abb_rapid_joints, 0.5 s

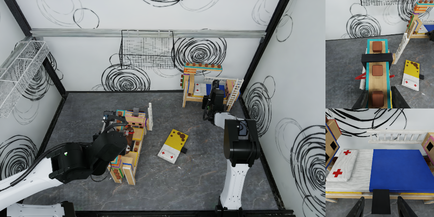R joints -1 119 75 17 4 3, 580 -332 124, 89 -10 -45, -12 -99 0, 45. L joints -64 68 72 -50 -47 -36, 236 101 321, 87 -11 -47, -13 -99 0, 31. Camera -131 -49 897, 64 -2 -77, -1 -100 1
T_ROB_R: MoveAbsJ [-1.4,118.9,74.8,17.1,4.4,2.7], vmax, fine, tool0;
T_ROB_R: g_MoveTo 44.7;
T_ROB_L: MoveAbsJ [-63.6,67.6,72.5,-49.8,-47.5,-36.4], vmax, fine, tool0;
T_ROB_L: g_MoveTo 31.4;

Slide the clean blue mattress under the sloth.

T_ROB_R: MoveAbsJ [-1.4,118.3,75.4,17.0,4.5,2.8], vmax, fine, tool0;
T_ROB_R: g_MoveTo 0.0;
T_ROB_L: g_MoveTo 0.0;
